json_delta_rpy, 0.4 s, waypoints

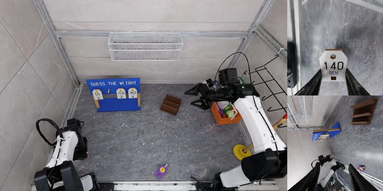R 347 -170 314, 37 70 -61, -29 -53 -79, 64. L 164 383 65, -3 10 -99, 97 26 0, 51. Camera -121 65 891, 64 -1 -77, -1 -100 1

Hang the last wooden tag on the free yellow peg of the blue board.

{"right": {"position": {"x": 0.0, "y": 0.1, "z": 0.2}, "rotation": {"roll": 0.1, "pitch": 0.0, "yaw": 0.0}}, "left": {"position": {"x": 37.9, "y": 3.0, "z": -7.3}, "rotation": {"roll": 4.6, "pitch": -6.2, "yaw": -11.4}, "grip": 0.10}}
